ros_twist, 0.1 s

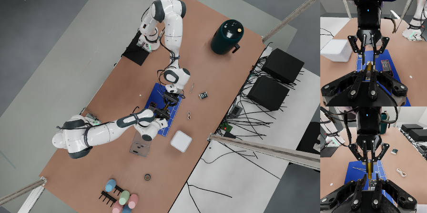R 482 -11 203, 0 70 -71, 100 1 1, 36. L 476 20 209, 1 -71 -71, -100 -2 1, 15. Camera 513 -136 1423, -7 10 -99, 84 54 0

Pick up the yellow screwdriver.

right_twist: {linear: {x: 0.002, y: -0.074, z: 0.053}, angular: {x: 0.00, y: 0.00, z: 0.00}}
right_gripper: {position: 0.036}
left_twist: {linear: {x: 0.004, y: -0.008, z: -0.002}, angular: {x: -0.01, y: 0.03, z: 0.01}}
left_gripper: {position: 0.000}
